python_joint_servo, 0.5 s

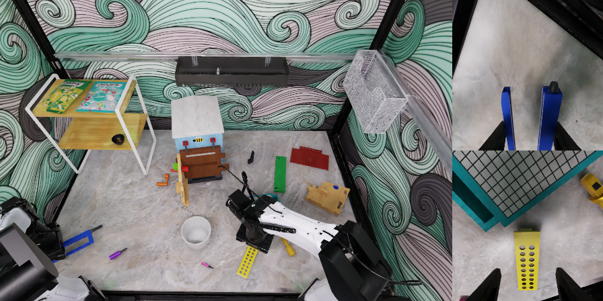R joints 42 86 51 -54 4 67, 187 -153 60, 8 -4 -100, -43 -90 1, 58. L joints 47 82 47 -52 1 -76, 159 466 56, 3 2 -100, 85 53 4, 48. Camera -124 -68 885, 65 1 -76, 1 -100 0
right.servo_j([0.738, 1.506, 0.884, -0.938, 0.073, 1.177])
right.gripper.move(0.058)
left.servo_j([0.820, 1.439, 0.812, -0.914, 0.011, -1.324])
left.gripper.move(0.048)

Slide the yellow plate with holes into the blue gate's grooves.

right.servo_j([0.727, 1.567, 0.811, -0.798, 0.071, 1.167])
right.gripper.move(0.059)
left.gripper.move(0.005)
